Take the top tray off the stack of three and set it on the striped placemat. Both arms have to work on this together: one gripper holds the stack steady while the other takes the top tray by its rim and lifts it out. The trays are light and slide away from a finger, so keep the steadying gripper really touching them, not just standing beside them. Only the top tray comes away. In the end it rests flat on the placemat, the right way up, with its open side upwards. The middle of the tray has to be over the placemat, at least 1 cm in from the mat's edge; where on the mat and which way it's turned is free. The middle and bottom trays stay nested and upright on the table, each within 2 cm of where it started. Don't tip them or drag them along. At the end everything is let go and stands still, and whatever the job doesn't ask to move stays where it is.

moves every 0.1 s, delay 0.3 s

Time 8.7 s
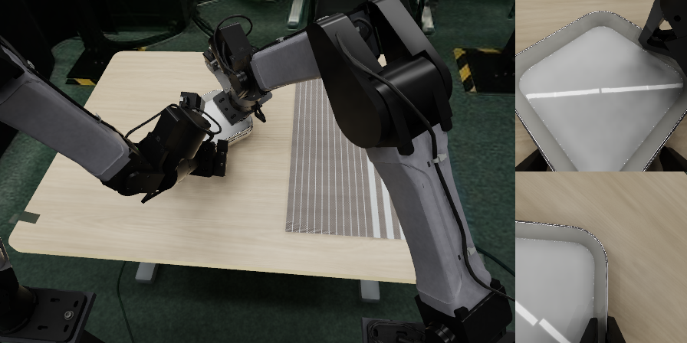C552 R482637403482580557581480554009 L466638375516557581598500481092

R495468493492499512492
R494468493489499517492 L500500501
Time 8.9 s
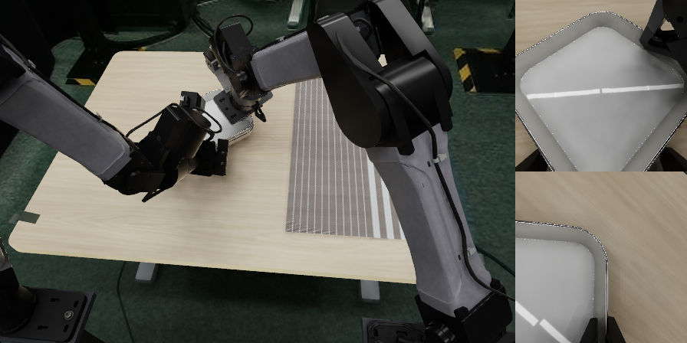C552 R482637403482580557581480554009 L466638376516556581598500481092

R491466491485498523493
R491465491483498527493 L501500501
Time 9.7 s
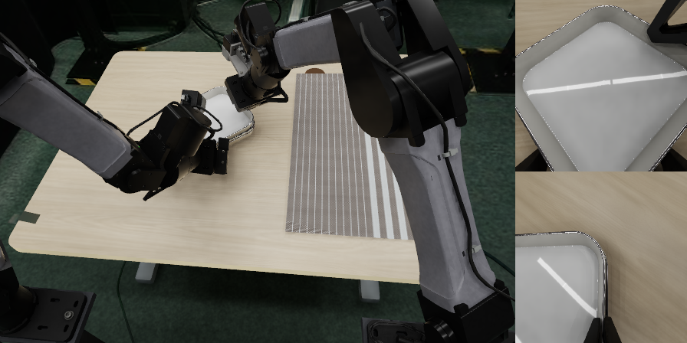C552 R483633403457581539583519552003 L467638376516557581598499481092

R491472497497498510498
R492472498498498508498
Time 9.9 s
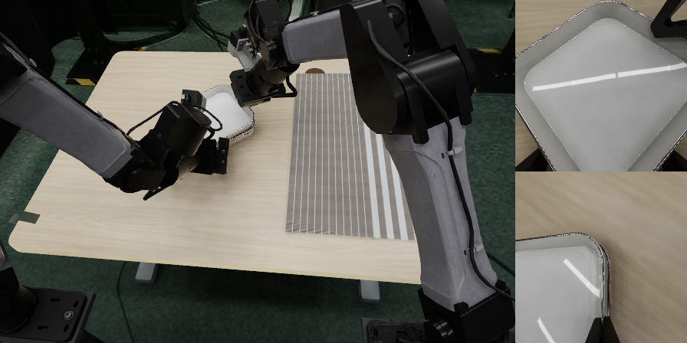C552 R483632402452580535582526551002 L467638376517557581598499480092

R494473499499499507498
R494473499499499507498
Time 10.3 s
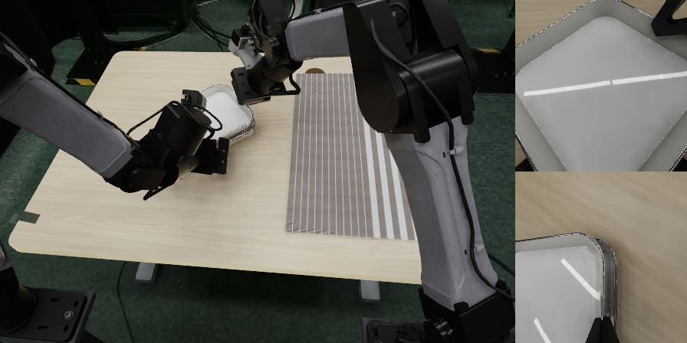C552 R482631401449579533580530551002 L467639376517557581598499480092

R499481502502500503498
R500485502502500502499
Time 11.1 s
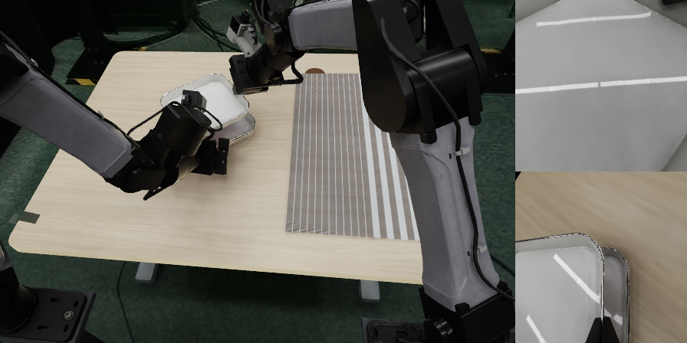C552 R481624401444576532578535552002 L467639376517557580598499480092

R500502500
R500502500
R500502500
R500502500
R500502500
R500502500
R507494499500501499498 L499499498
R513485498500503499499 L498500496
R531477495500505499498 L496499492
R547471492501507499499 L495500489
R567477487500509499498 L492499484
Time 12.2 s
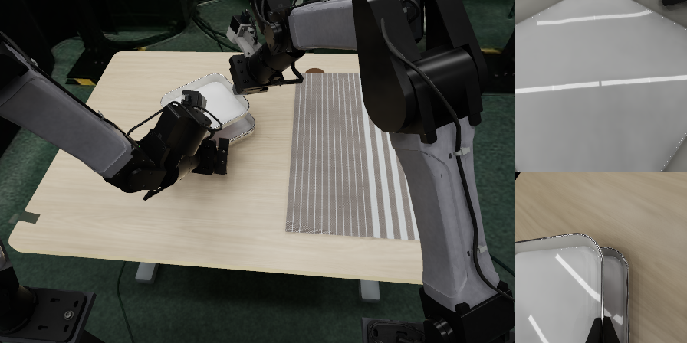C552 R482624401444577532578535551002 L467639376517557581598499480092

R577489483499509498499 L491496482
R580502480498508498499 L490491477
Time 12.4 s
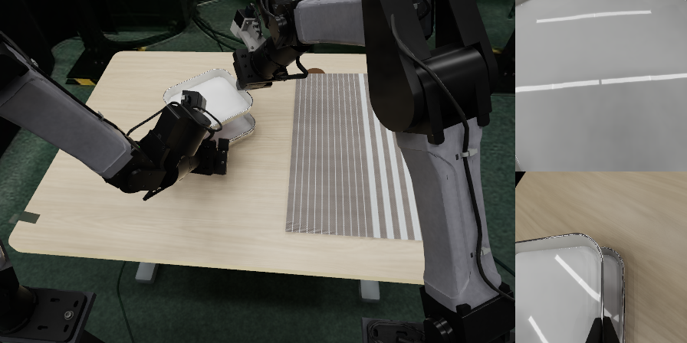C552 R487617401445576535580535549002 L466640376516558580598500480092

R578508478498507499499 L490485475
R574516477498505499499 L491476478501498498500
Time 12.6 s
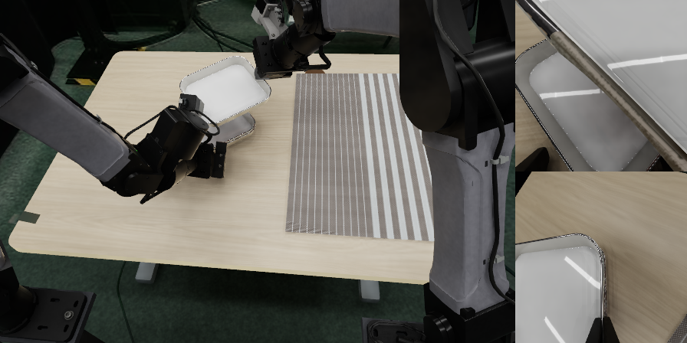C552 R500613400448576540583534543002 L465640374516558580598501480092

R572520479499504500499 L490474479
R568527481501503500499 L487479481499497501500
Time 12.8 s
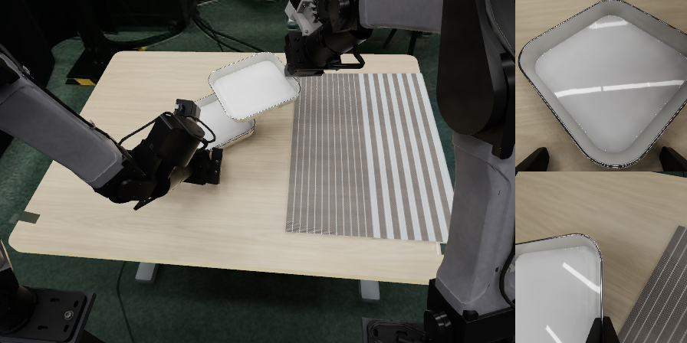C552 R515612397452576543587534537002 L464639370517557580598500479092

R566533482502503500499 L485485480497498503500
R553540485502502500499 L484493482496498505500
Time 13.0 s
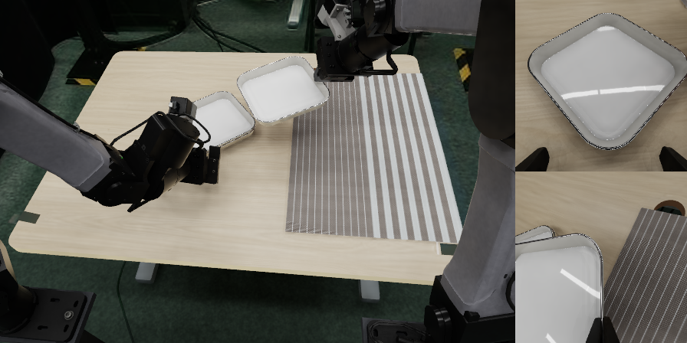C552 R529615394455578544589534531002 L464632369519554582598497479092

R542543489503501500499 L485497484496498505500
R524542494504500500499 L488503487496498505500
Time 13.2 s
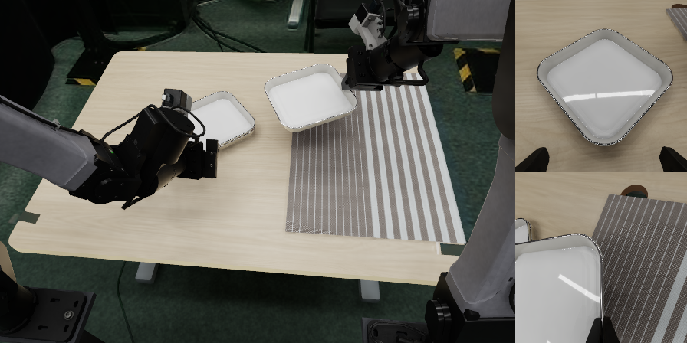C552 R542619391458578546591534525002 L464628367520553583598495480092

R512546496503499501499 L490505489496498505500
R502544497501499501499 L491505491497499504500
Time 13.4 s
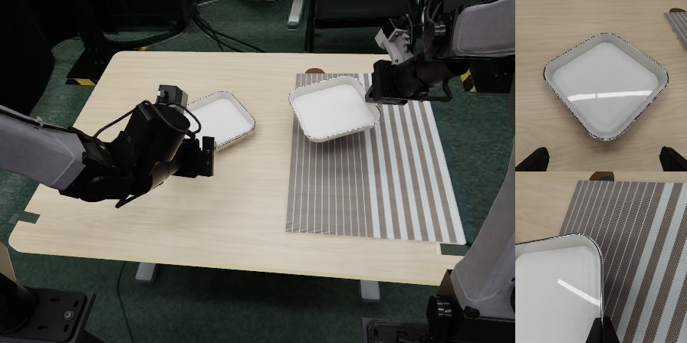C552 R551624388460578548592534521002 L463626366519553582598496480092

R498542496 L493503492498499503500
R497534496 L494501493
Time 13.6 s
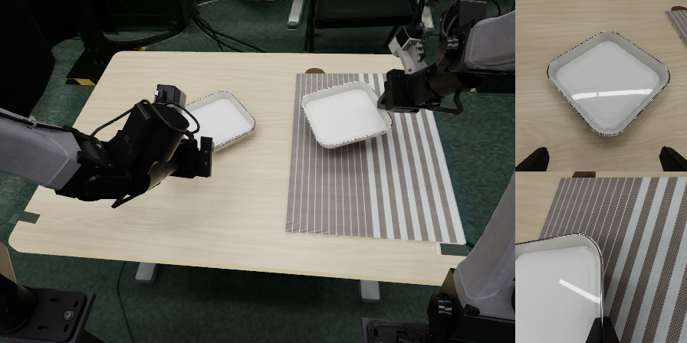C552 R555627388462577551592532521002 L462627365518555582598497480092

R497529496 L494501493
R497527494498498502499 L494501494
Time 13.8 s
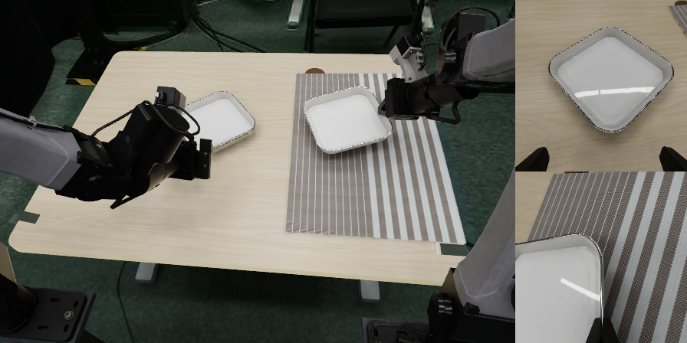C552 R555632388462577551592532521002 L462627365518555581598498480092

R496527492497498502499 L495502495
R496527490496498502499 L496503497
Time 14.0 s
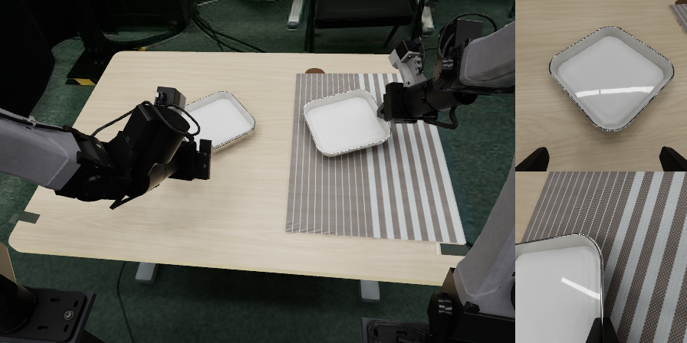C552 R555632389462576553593531522002 L461627365517556581598498480092

R496527490495498502499 L498503498
R496526490495498502522
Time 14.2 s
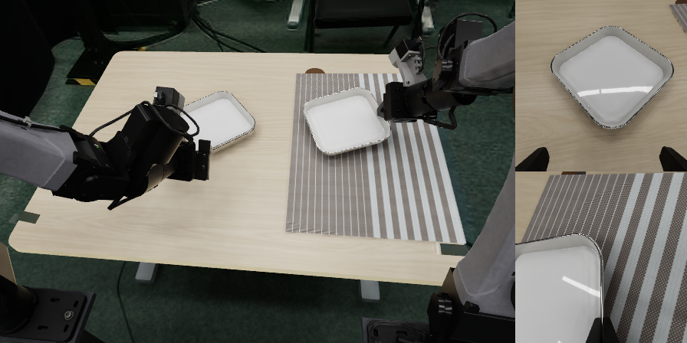C552 R555632390462575554593531522002 L461627364517556581598499481092

R496526489495498502522
R498519490495498502514
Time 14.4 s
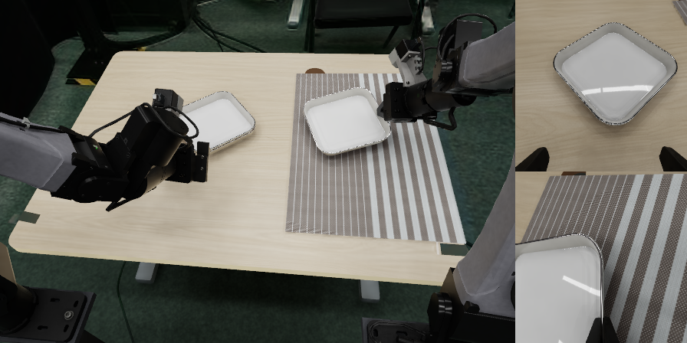C552 R555632390462575554593531522002 L460627363516557581598499481092

R500507494497499501500
R506487499
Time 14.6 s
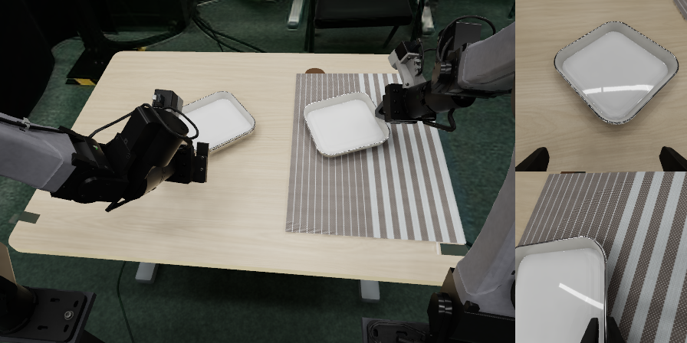C552 R555635389461576552592532522022 L460627363516557581598499481092

R509475500
R514462498500499500515
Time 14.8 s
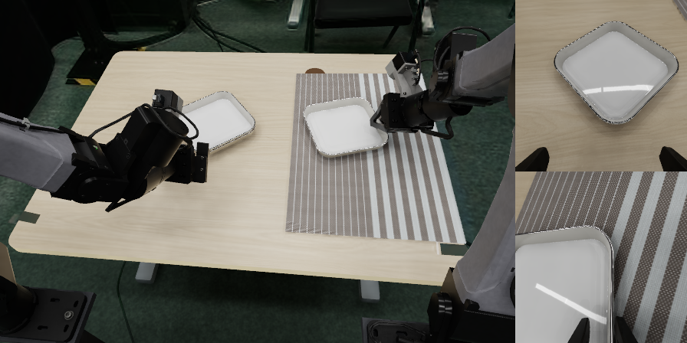C552 R555638388460577551592533522022 L460627363516557581598499481092

R518449500501499499515
R517448497502499499535
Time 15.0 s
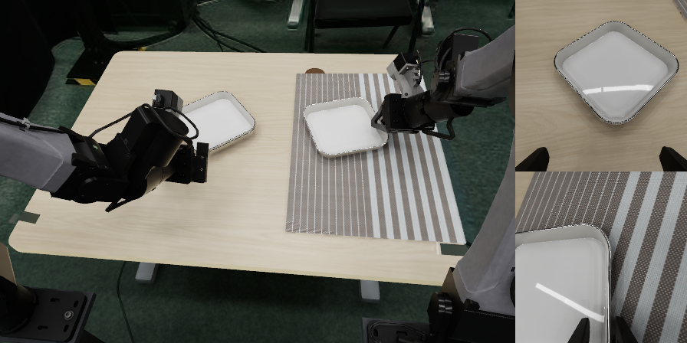C552 R556638387460577549592534521022 L460627363516557581598500481092

R514453493503498499528
R506468491501498500514
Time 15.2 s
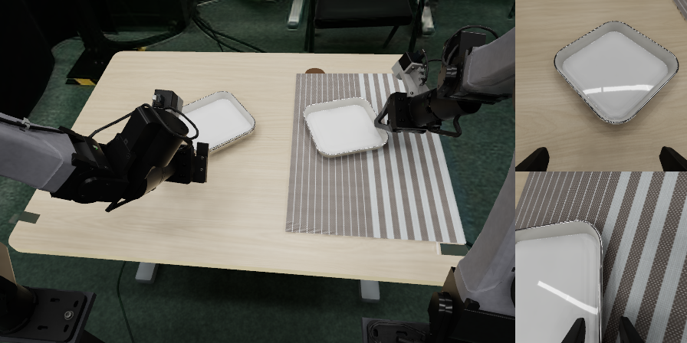C552 R559635387460578549592535520037 L460627363516557581598500481092

R500478493
R497481497
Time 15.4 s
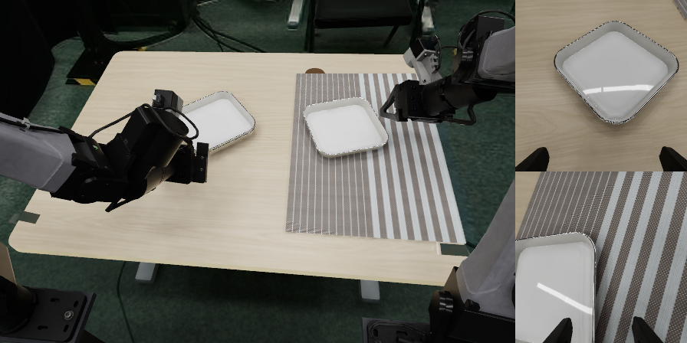C552 R562629387461577551592533520064 L460627363516557581598500481092

R498480500
R498479501
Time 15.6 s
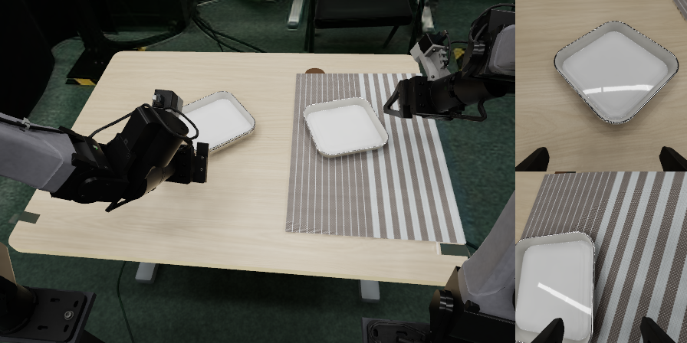C552 R563628385460577549592534520064 L460627363516557581598500481092

R499479502503499499500
R499480503503499499500
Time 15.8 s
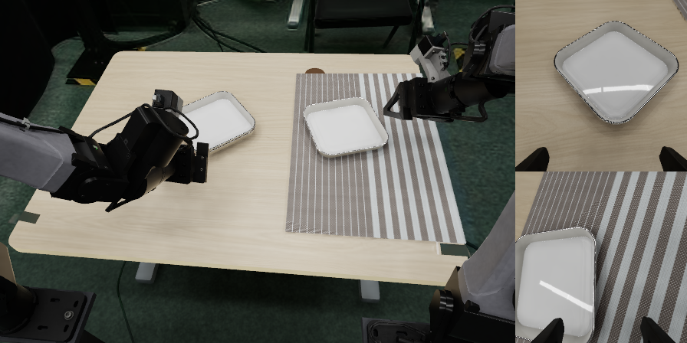C552 R563628385460578549592535520065 L460627363516557581598500481092

R499485502
R499493501
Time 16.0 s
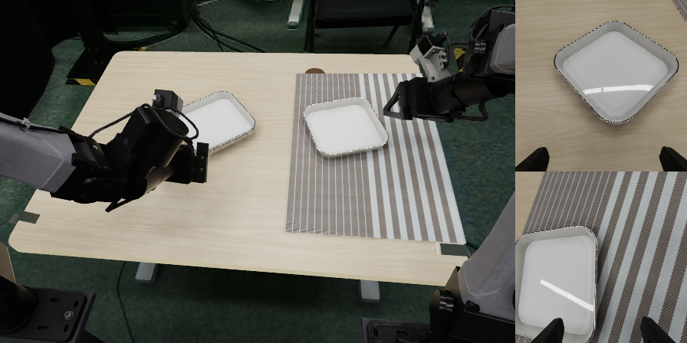C552 R563627384460578549592535520065 L460627363516557581598500481092

R498501499
R498503499
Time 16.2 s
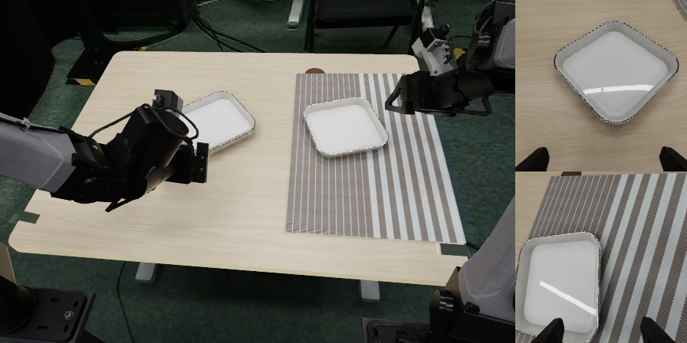C552 R563623385460576551592533522065 L460627363516557581598500481092

R499502500
hold
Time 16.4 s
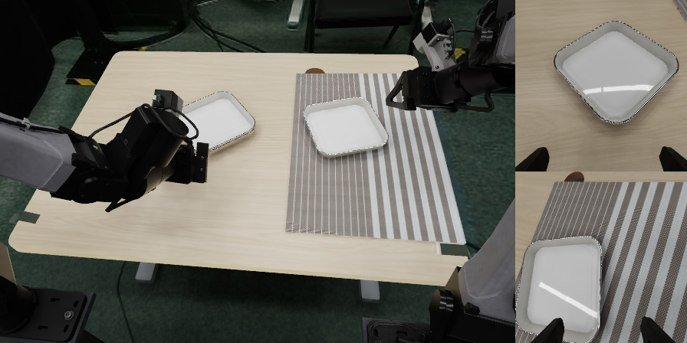C552 R563622385460577550592534522065 L460627363516557581598500481092

hold
hold
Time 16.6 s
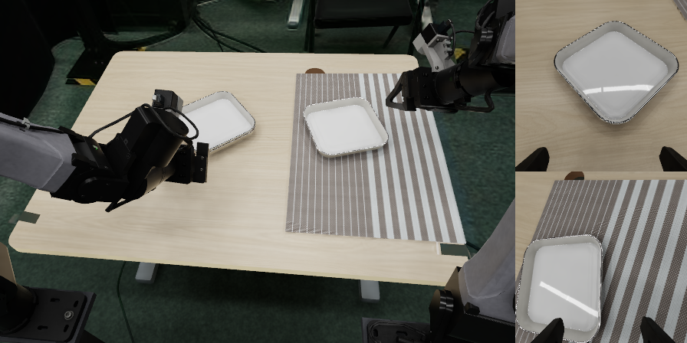C552 R563622385460577550592534522065 L460627363516557581598500481092

hold
hold
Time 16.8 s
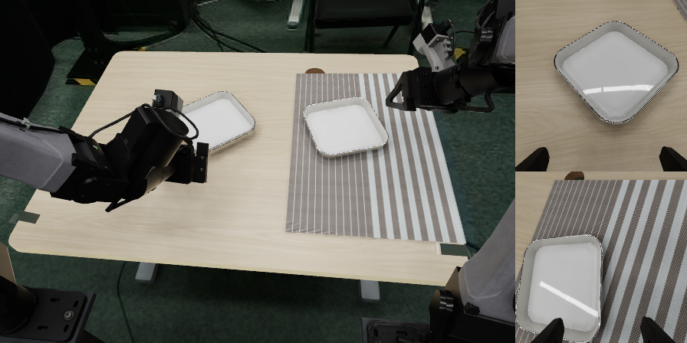C552 R563622385460577550592534522065 L460627363516557581598500481092

hold
hold
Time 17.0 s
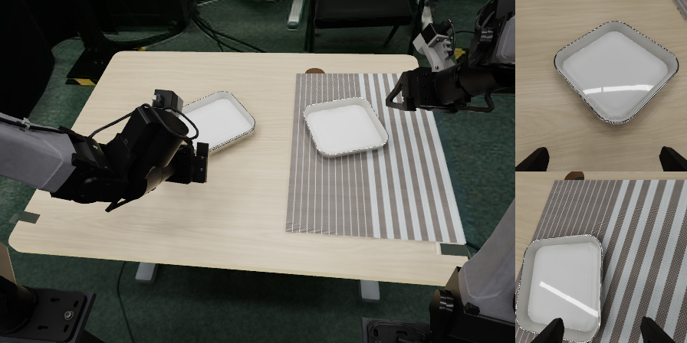C552 R563622385460577550592534522065 L460627363516557581598500481092

hold
hold
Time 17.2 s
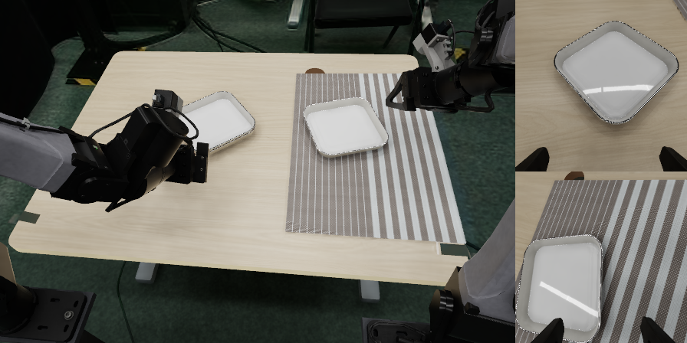C552 R563622385460577550592534522065 L460627363516557581598499481092

hold
hold
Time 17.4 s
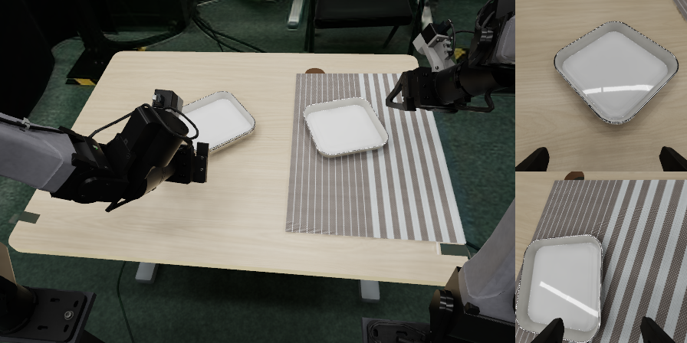C552 R563622385460577550592534522065 L460627363516557581598499481092

hold
hold
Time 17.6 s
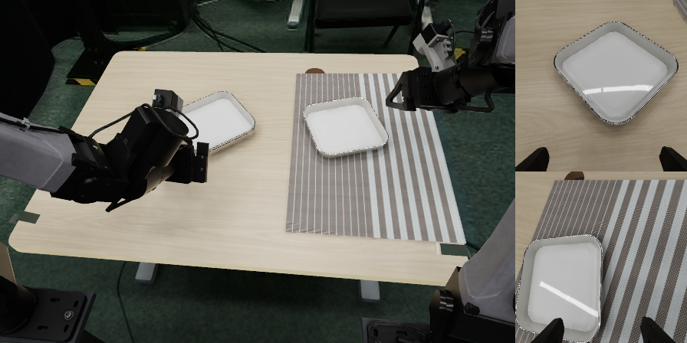C552 R563622385460577550592534522065 L460627363516557581598499481092

done
